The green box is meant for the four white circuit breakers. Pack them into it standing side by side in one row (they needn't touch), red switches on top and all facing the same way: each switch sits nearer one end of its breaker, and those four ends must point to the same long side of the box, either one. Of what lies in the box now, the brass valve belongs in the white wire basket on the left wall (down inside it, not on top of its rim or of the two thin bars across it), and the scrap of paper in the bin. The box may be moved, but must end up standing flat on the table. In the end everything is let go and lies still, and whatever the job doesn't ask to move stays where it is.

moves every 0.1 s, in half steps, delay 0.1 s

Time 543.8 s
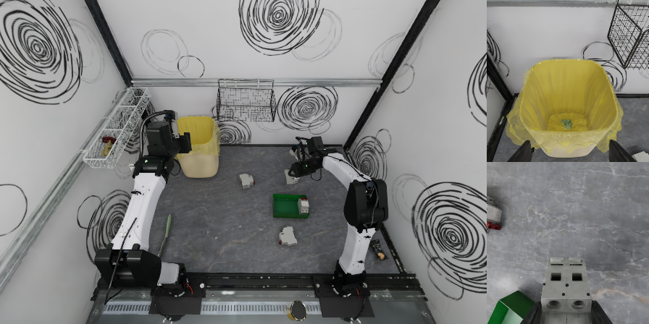C550 R559695400463588530589524540033 L440628395499537593600500501059

R490438419473534478490
R489446416472534480490
R490456415470534479490
R490464415470536479490
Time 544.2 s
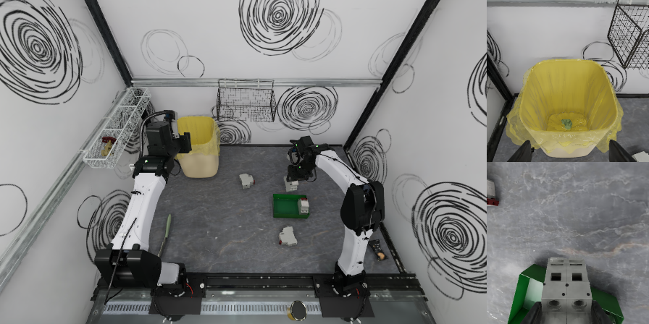C550 R556692388477596516595519524033 L440628395499537593600500501059

R496466441481528485490
R499482449481526485490
R498492455481522485490
R496500459481520485490
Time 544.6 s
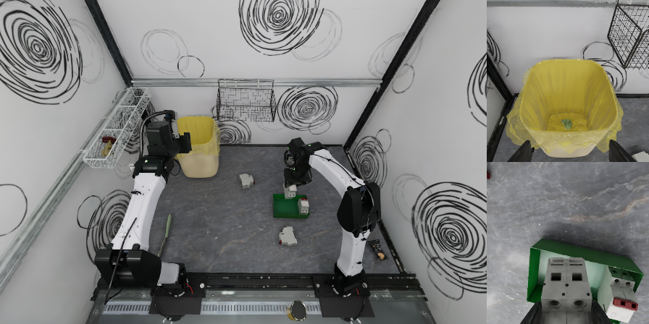C550 R553690378486599505599513511033 L440628395499537593600500501059

R494510462482516488490
R495512468485514489490
R499508477489512491490
R500504479490510492490
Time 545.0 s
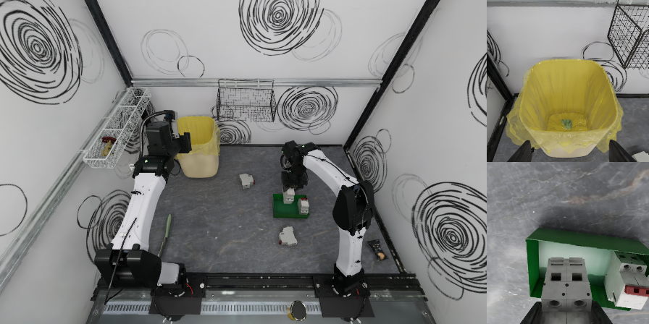C550 R551693374491600497600509504033 L440628395499537593600500501059

R499504481490508492490
R499502481490506492490
R498502483492506493490
R498498483492506493490
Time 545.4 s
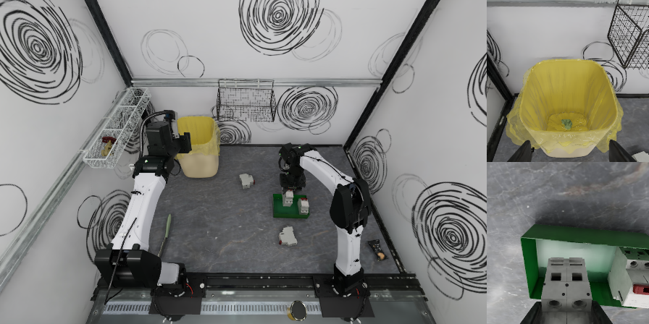C550 R550696373494600492600506500033 L440628395499537593600500501059

R502494485496504495490
R502490488497504496490
R504488489
R504488489
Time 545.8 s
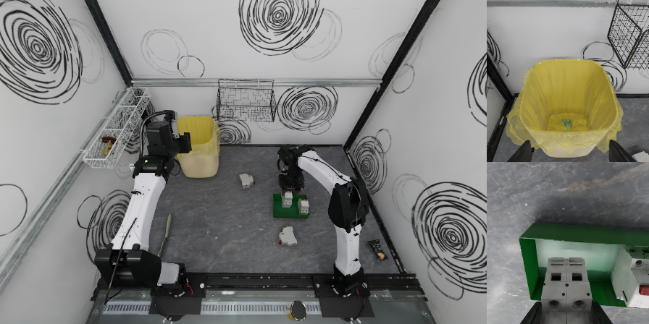C550 R550697372495599491600505499033 L440628395499537593600500501059

R506488490
R506488490
R506488490
R503488490
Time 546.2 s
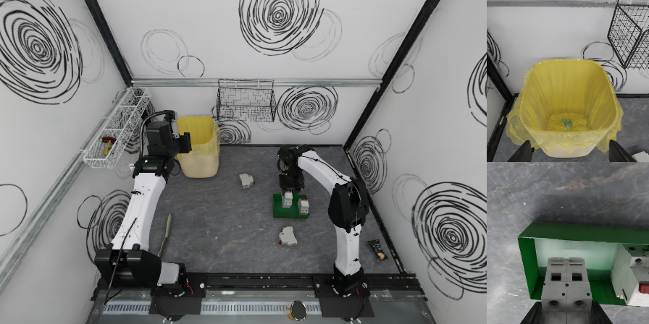C550 R550697372495599490600505498033 L440628395499537593600500501059

R503488495
R502488497
R501490498
R500490500
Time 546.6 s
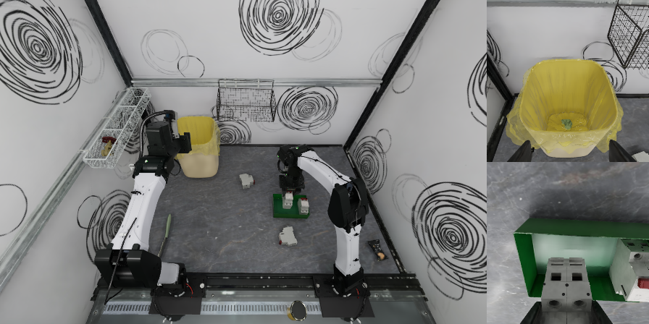C550 R550697371496599489600503498033 L440628395499537593600500501059

R500490500
R500492500
R500496500
hold
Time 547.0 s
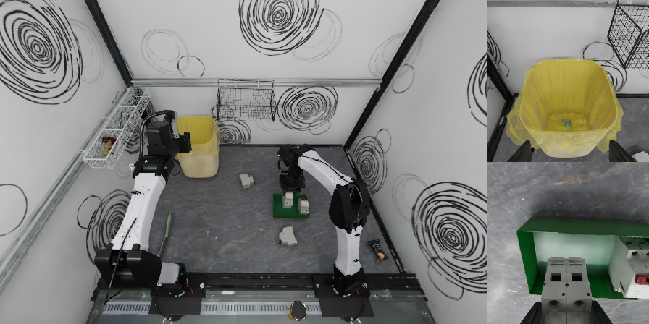C550 R550695371496599490600504498033 L440628395499537593600500501059

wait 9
R502528508497504498490
R504546514495506497490
R503552515495508497490
R504562509493506496490
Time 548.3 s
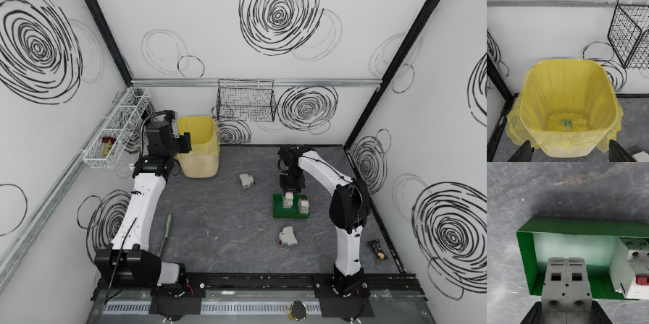C550 R550696371496599490600504497033 L440628395499537593600500501059

R503564502491504495490
R505562498491502495490
R503554502493502496490
R503550502493502496490
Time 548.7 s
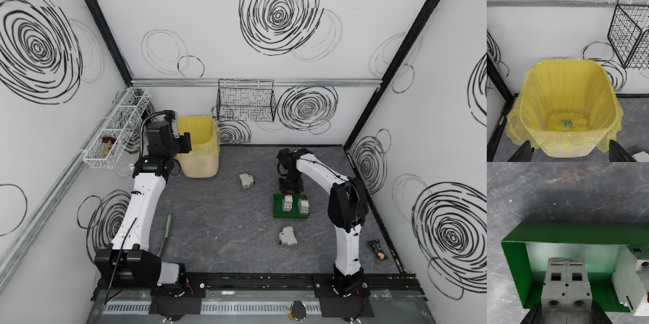C550 R551702370497599488600503496033 L440628395499537593600500501059

R503546502493502496490
R503542502493502496490
R503542502493502496490
R503544504493502496490
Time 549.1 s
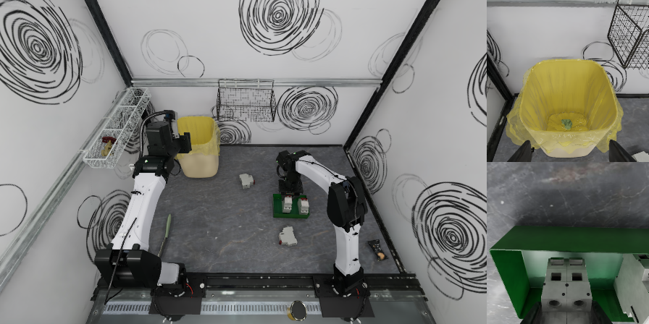C550 R551705370497599487600502496033 L440628395499537593600500501059

R503542504493502496490
R503538502493502496490
R503532502495502497490
R504528500495502497490
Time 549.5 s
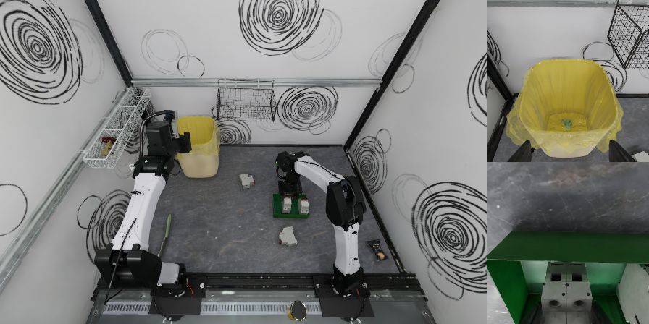C550 R551707370498599486600502496033 L440628395499537593600500501059

R504528500495502497490
R504526500495502497490
R504524500495502497490
R504516500
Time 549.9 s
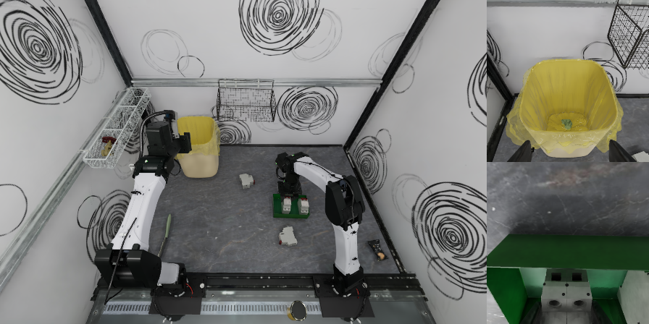C550 R551709370498599485600501496033 L440628395499537593600500501059

R504506500
hold
hold
hold
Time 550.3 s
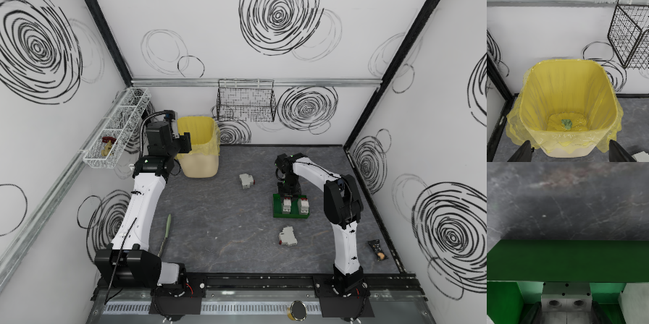C550 R551711370499599484600500495033 L440628395499537593600500501059

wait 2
R500498500500500500514
R500498500500500500514
R498498499500500500513
hold
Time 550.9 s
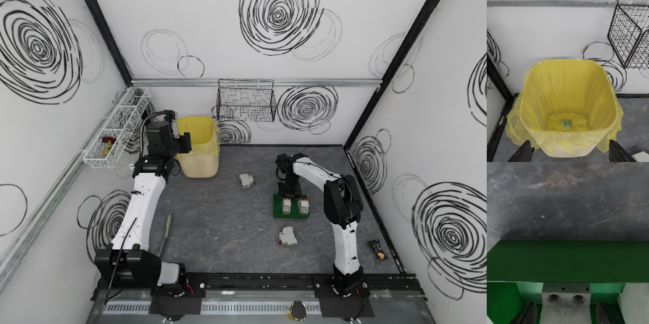C550 R551711370499599484600500495046 L440628395499537593600500501059

hold
hold
R506470485494498499500
R514442471487498495500
R507418483497486498500
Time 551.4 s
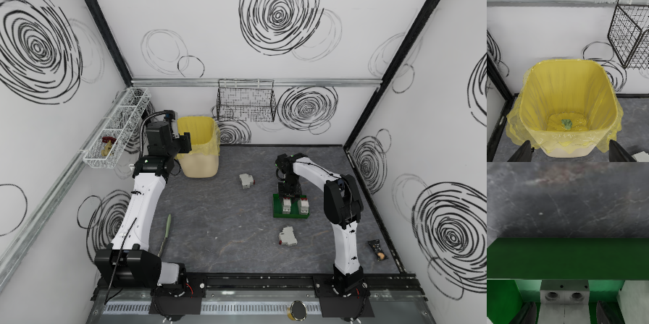C550 R552710369500598482600499495046 L440628395499537593600500501059

R496408503508472502500
R494430490511458501500
R496452475509448500500
R496472459505440498540
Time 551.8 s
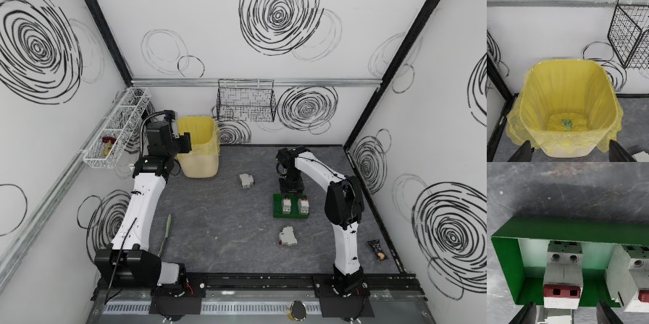C550 R552701369501599483600499504046 L440628395499537593600500501059

R495486451502436497540
R496492454500436496529
R495492460502436497509
R495492463504436497505
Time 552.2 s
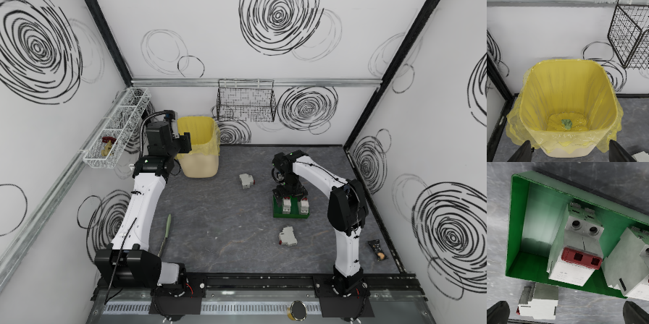C550 R551700361508598483595498532091 L440628395499537593600500501059

R494492465505436498500
R493492467505436498500
R492494468505436498500
R490496469504436497500
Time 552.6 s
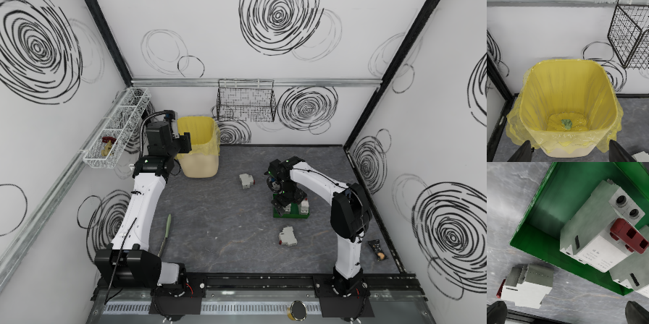C550 R551700354515598485581496558093 L440628395499537593600500501059

R492498468504436497500
R492498468504436497500
R492498468501438498500
R491496470501438498500
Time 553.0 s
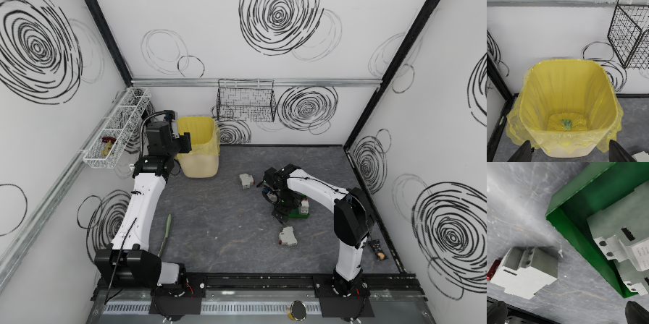C550 R550700347522597489561496579093 L440628395499537593600500501059

R490498469501438498500
R493500467500436496500
R492500466500436496500
R493500467498438495500
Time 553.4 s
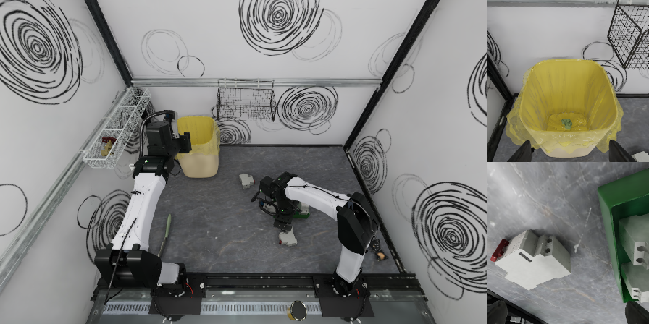C550 R549701341527596494535496594093 L440628395499537593600500501059

R492500468498444495500
R495498481499458497500
R495498484501462498500
R497498485501466498500
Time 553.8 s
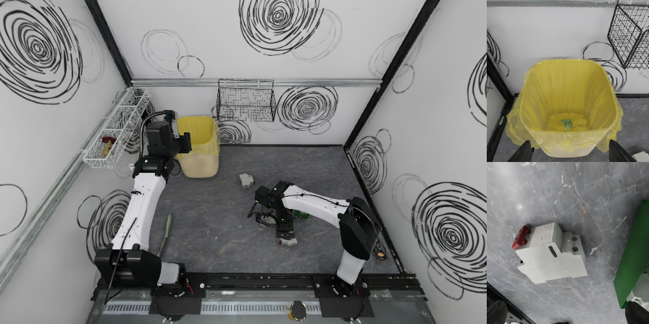C550 R548702335530595498512498599093 L440628395499537593600500501059

R496498482501468498500
R495498484501470498500
R496498486501472498500
R497498485501474498500
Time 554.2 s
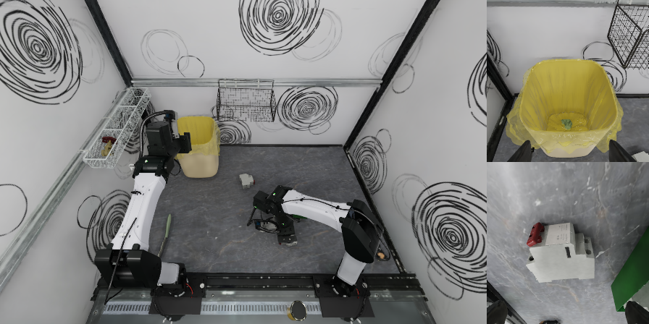C550 R547702332532595502498499600093 L440628395499537593600500501059

R497498485499474497500
R497498489500478500500
R498498495500484500500
R501496498502490501500
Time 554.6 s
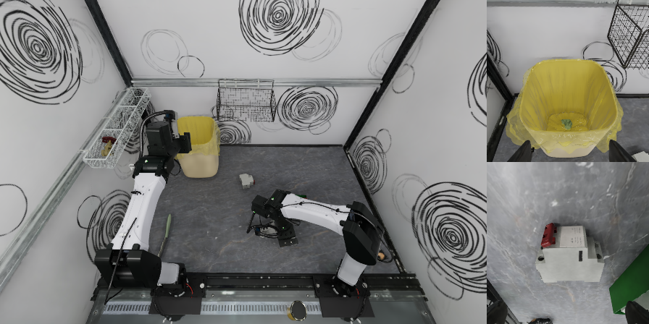C550 R547702330533594503489500599093 L440628395499537593600500501059

R500496500502492501500
R500496500502492501500
R500496500502494501500
hold
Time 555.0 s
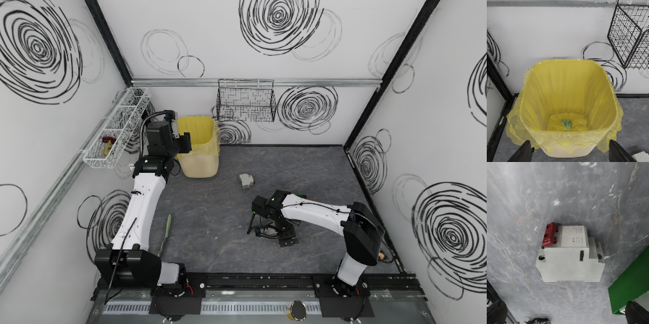C550 R547702330533594504487500599093 L440628395499537593600500501059

hold
hold
hold
hold
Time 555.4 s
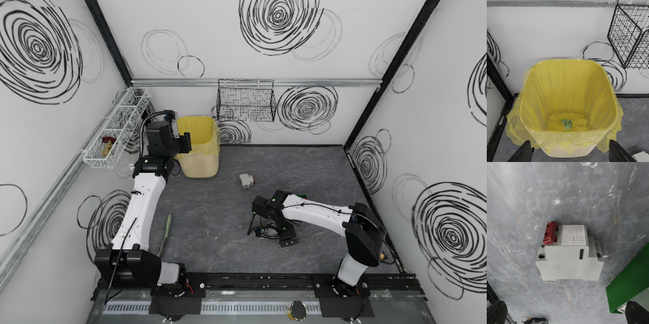C550 R547702330532594505485500599093 L440628395499537593600500501059

R495526509503500504500
R491546516505498507500
R490550517505498507500
R496546516504500505500
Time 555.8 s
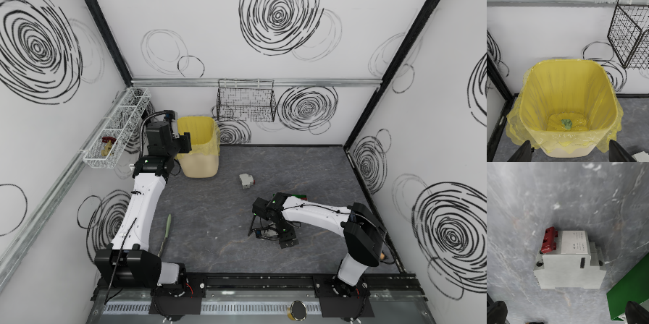C550 R547705330532595506484499599093 L440628395499537593600500501059

R500542512502502501500
R510542508
R511538504497502496500
R509532505
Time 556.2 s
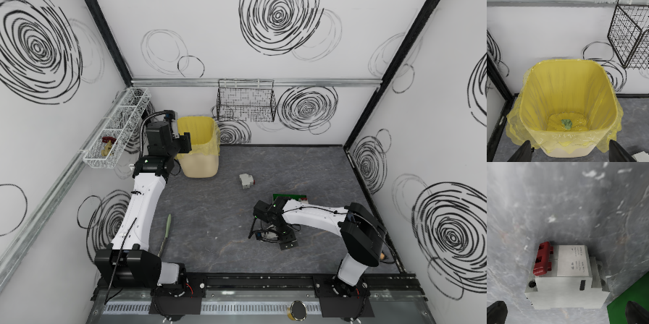C550 R547710330530595508483497599093 L440628395499537593600500501059

R506528506
R507530504496502495500
R510532503497504494500
R510534503497504494500
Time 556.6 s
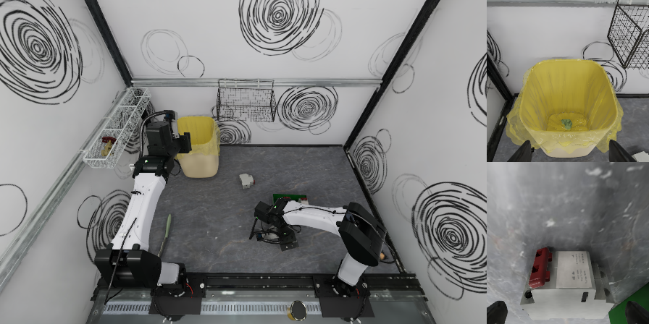C550 R548713330530595508483497598093 L440628395499537593600500501059

R510532503496504495500
R510526503496504495500
R507520504497504496500
R505516503497502496500
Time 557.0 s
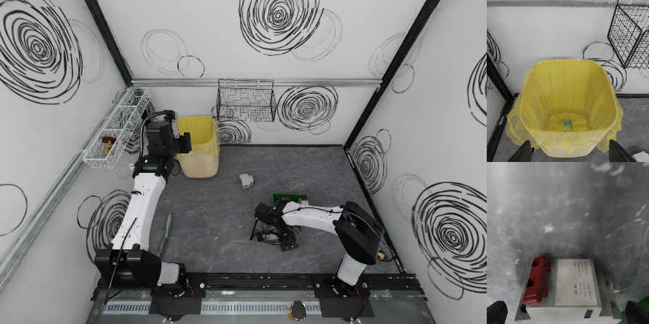C550 R549715330530595508483497599093 L440628395499537593600500501059

R506516501496502495500
R506514501496502495500
R506514501496502495500
R504512500
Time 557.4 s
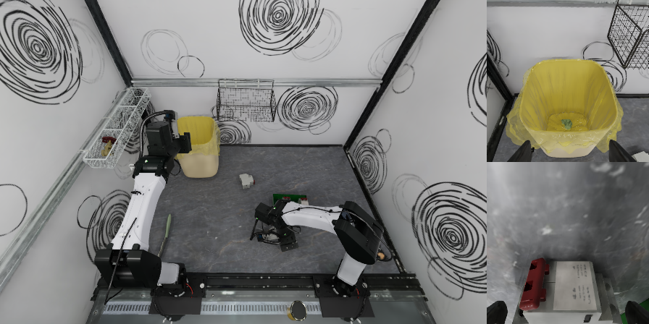C550 R549716331531595507483498599093 L440628395499537593600500501059

R502508501
hold
hold
hold
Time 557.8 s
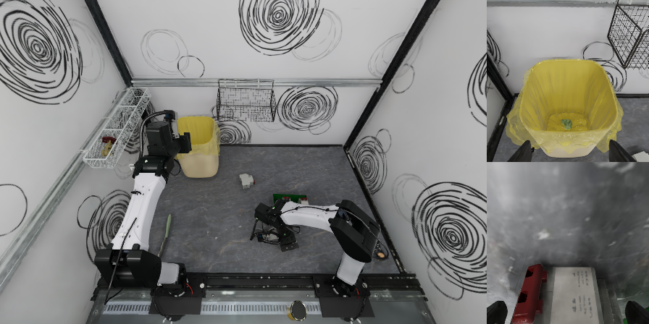C550 R550717331532594506484499599093 L440628395499537593600500501059

hold
R498500499500500500460
R498500499500500500460
R500498500500500500460
R498498499500500500460
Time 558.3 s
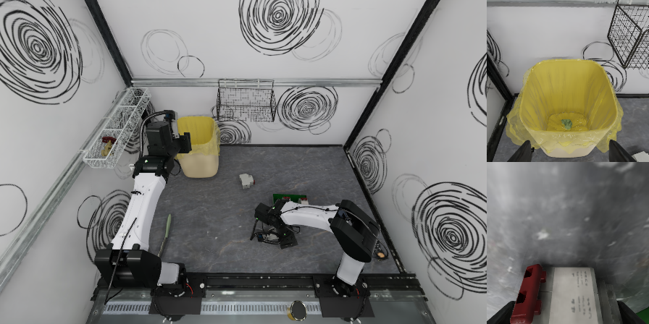C550 R550718331532594506484499599073 L440628395499537593600500501059

R498498499500500500460
R498498499500500500460
R500498500
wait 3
R501478503508508502490
R501456507517516503490
R499444511530522508490
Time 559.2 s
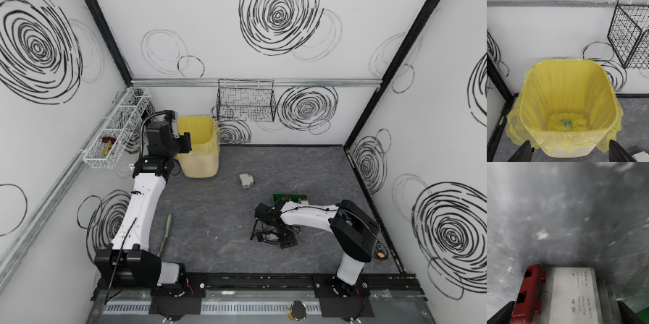C550 R550717331532594506485499599073 L440628395499537593600500501059

R498434515542528514490
R493434517549530518490
R492442518550532521490
R492456523548532520490
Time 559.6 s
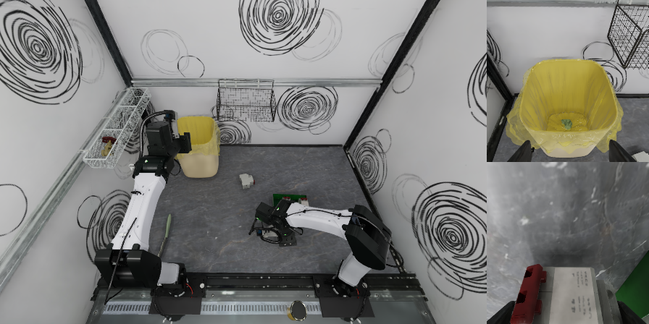C550 R548710332527595518497482598073 L440628395499537593600500501059

R486462529551534524490
R478462536553534527490
R471460539554536530490
R467458543554536535490
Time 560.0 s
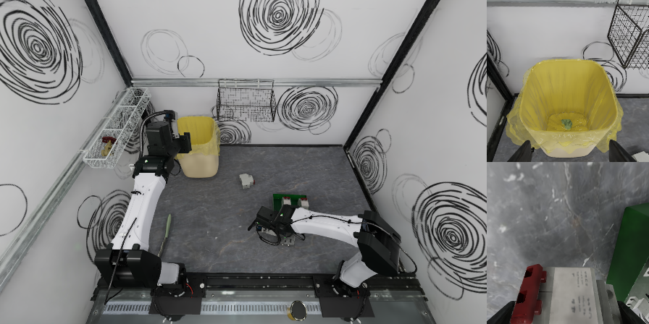C550 R547707334524592532512465593073 L440628395499537593600500501059

R466460545556536536490
R466460545555536537490
R465460547556536540490
R462458548555538542490
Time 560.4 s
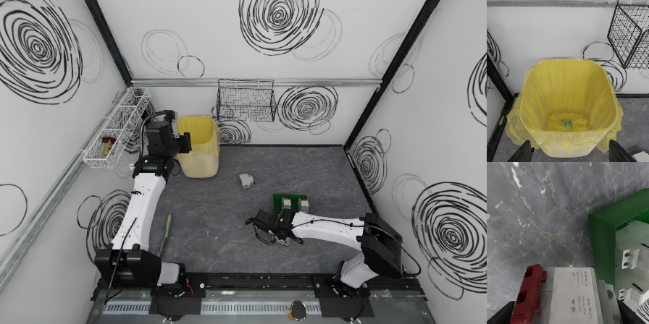C550 R543705337520587545529451582073 L440628395499537593600500501059

R461458549555538545490
R458456550554538546490
R458460550554538546490
R458462550554538546490
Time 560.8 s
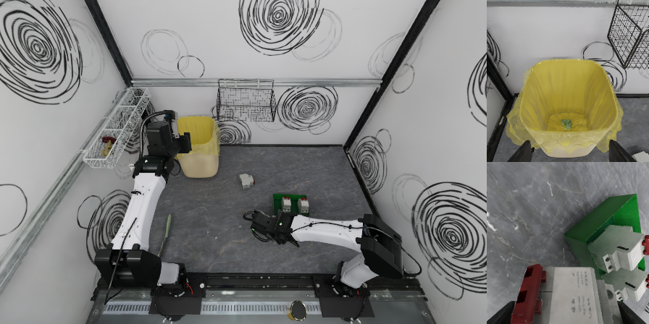C550 R539703341516580558548443566073 L440628395499537593600500501059

R457466552553538545490
R457468552552538547490
R457466552551540549490
R455462553554540551490
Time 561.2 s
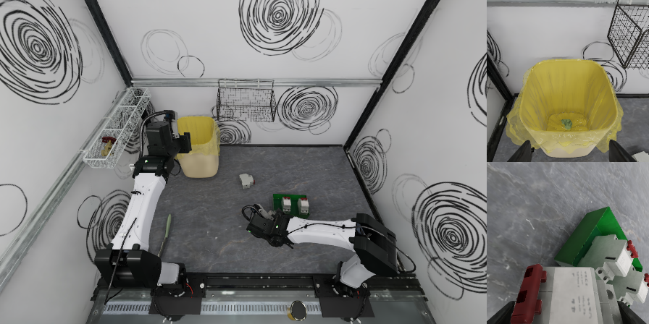C550 R534702345514572568566442548073 L440628395499537593600500501059

R452460553553540553490
R446456557554540555490
R442450559555540558490
R436446561555540561490
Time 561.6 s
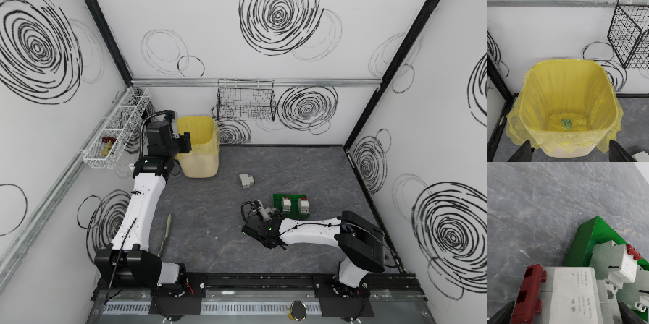C550 R530704350516564575580447528073 L440628395499537593600500501059

R437446559555540561490
R440450558555540561490
R441454556553540561490
R444460556553538561490
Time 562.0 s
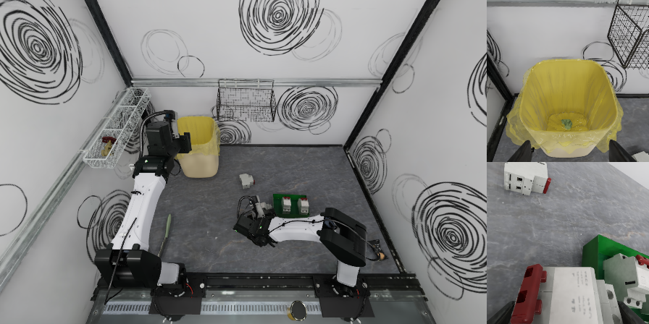C550 R523704356518555582591460507073 L440628395499537593600500501059

R445464554553538561490
R452474549553538561490
R459484546551536560490
R471474536543528549490
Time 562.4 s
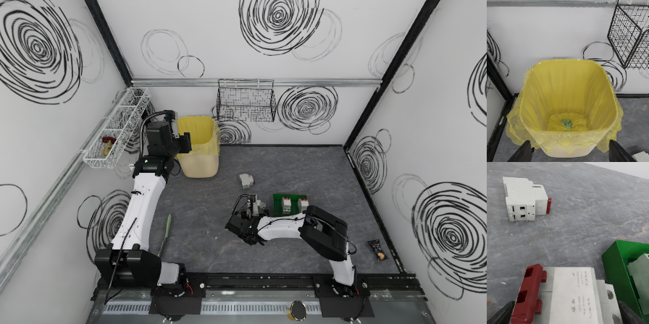C550 R516708362520547586597479488073 L440628395499537593600500501059

R480476528539522538490
R482472524534516530490
R483474523530514524490
R484476521528512520490
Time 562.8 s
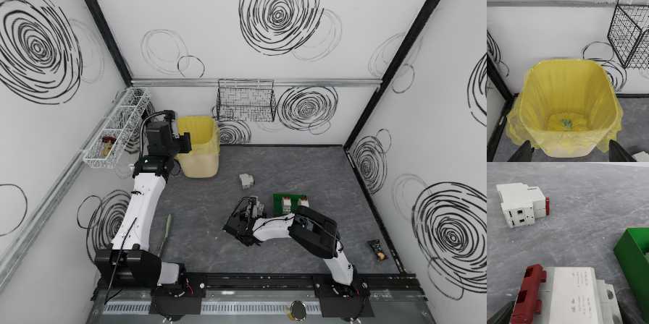C550 R515713363522543587598490480073 L440628395499537593600500501059

R486476517525510516490
R489482516522508514490
R490486513520508513490
R491492511516506511490
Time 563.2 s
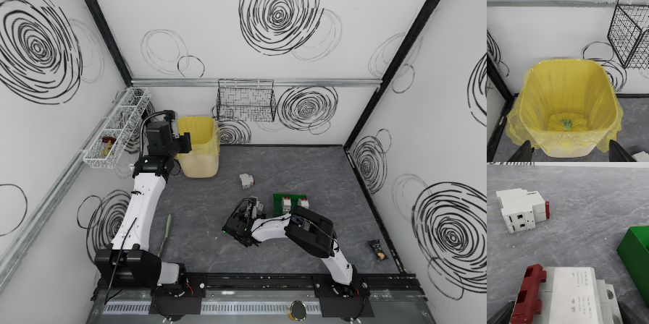C550 R514713364523540589597494477073 L440628395499537593600500501059

R492496510515506511490
R492496510513504510490
R493496508511504509490
R493494508510502508490
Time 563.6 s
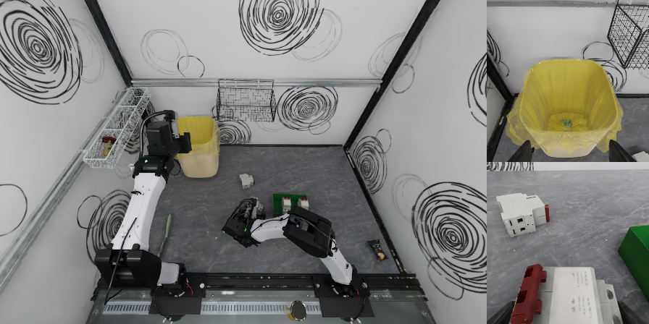C550 R514714365523538590597497476073 L440628395499537593600500501059

R494494506508502507490
R494494506508502507490
R494494506508502507490
R495494504506502506490
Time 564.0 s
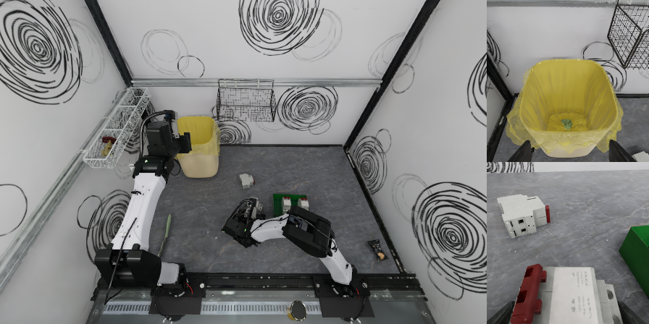C550 R514714365523537590597498476073 L440628395499537593600500501059

R498494503505502503490
R499494502
R499494502
R499494502
